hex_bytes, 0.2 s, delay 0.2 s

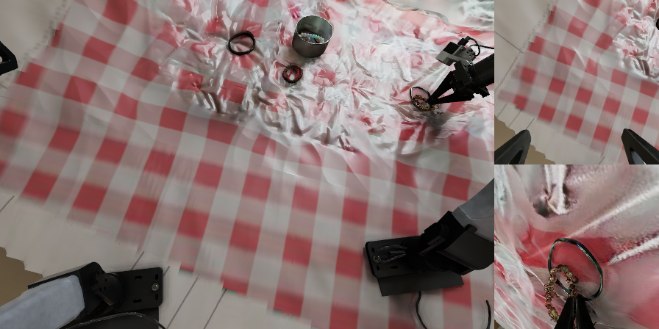R 511 521 368, -44 90 -8, 90 44 2, 4. L -302 237 197, -6 88 48, 99 1 11, 92. Camera 547, 6 94 33, 100 -6 0

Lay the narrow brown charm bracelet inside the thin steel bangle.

82A80A7FB804809805FFF800800800800800800000
